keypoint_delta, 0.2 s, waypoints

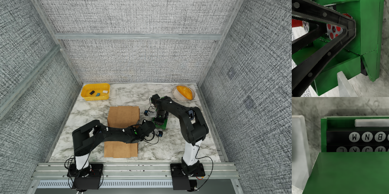R 102 814 428, 0 100 0, 29 0 96, 43. L 29 799 407, 32 59 74, -24 81 -54, 0. Camera 873, 0 78 63, 100 0 0

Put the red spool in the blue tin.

R501500499506500523492500477 L500500500500500500500500500
